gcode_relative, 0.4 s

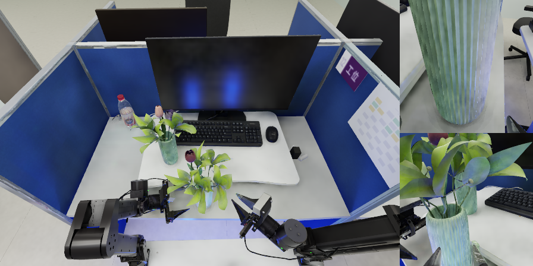R 140 -47 196, 69 72 6, 72 -68 -13, 24. L 195 141 76, 18 -95 -23, -98 -19 1, 88. Camera -114 72 854, 64 0 -77, -2 -100 -2

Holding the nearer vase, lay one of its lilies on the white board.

T1 G91 G1 X-5.0 Y7.7 Z-1.2 A0.0 B0.0 C0.9 S24.4
T2 G91 G1 X-1.4 Y-0.4 Z1.2 A-1.2 B0.0 C-0.8 S87.8
